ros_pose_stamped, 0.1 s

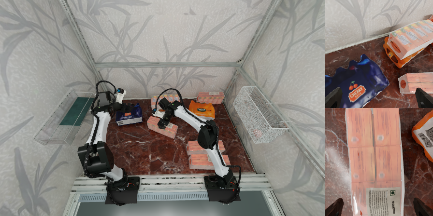R 382 52 120, 14 29 -95, 89 -46 -1, 92. L 444 298 275, 73 -42 -55, -44 -89 10, 93. Camera -116 57 901, 64 0 -77, -1 -100 -1
right_pose: {position: {x: 0.3820, y: 0.0521, z: 0.1196}, orientation: {x: -0.843, y: -0.511, z: -0.137, w: 0.091}}
right_gripper: {position: 0.0918}
left_pose: {position: {x: 0.4435, y: 0.2980, z: 0.2749}, orientation: {x: 0.862, y: -0.174, z: 0.451, w: 0.151}}
left_gripper: {position: 0.0928}

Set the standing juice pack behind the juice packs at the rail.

right_pose: {position: {x: 0.3829, y: 0.0537, z: 0.1105}, orientation: {x: -0.833, y: -0.525, z: -0.148, w: 0.099}}
right_gripper: {position: 0.0913}
left_pose: {position: {x: 0.4434, y: 0.2979, z: 0.2748}, orientation: {x: 0.863, y: -0.174, z: 0.451, w: 0.151}}
